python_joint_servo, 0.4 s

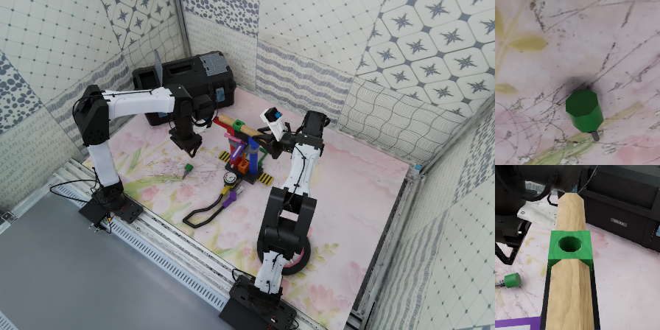R joints 14 104 87 -36 -67 -51, 373 -55 249, 1 95 -32, 100 -1 -1, 24. L joints -25 101 80 -74 -1 -15, 273 183 106, -10 3 -99, -16 -99 -1, 49. Camera -131 -339 964, 46 30 -84, 54 -84 0
right.servo_j([0.236, 1.809, 1.512, -0.627, -1.163, -0.892])
right.gripper.move(0.024)
left.servo_j([-0.428, 1.767, 1.393, -1.292, -0.009, -0.270])
left.gripper.move(0.049)

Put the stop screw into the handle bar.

right.gripper.move(0.000)
left.servo_j([-0.350, 1.967, 1.574, -1.454, 0.104, -0.395])
left.gripper.move(0.050)
